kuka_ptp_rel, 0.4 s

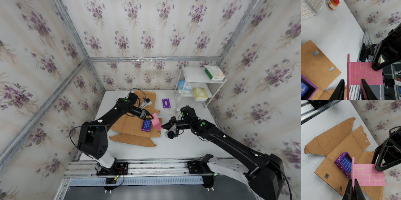R joints 34 68 49 -23 -39 -84, 205 -35 200, 13 85 -51, 63 33 71, 3. L joints -20 98 76 -51 62 11, 277 43 197, -17 -88 -44, -59 -27 76, 26. Camera -56 59 788, 64 -1 -77, -2 -100 1

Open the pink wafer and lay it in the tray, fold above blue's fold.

R: PTP_REL {A1 0.02, A2 0.14, A3 0.02, A4 0.48, A5 -0.13, A6 0.51}
R: GRIP(0.0)
L: PTP_REL {A1 5.89, A2 -1.47, A3 3.78, A4 -13.09, A5 -1.49, A6 9.78}
L: GRIP(26.2)
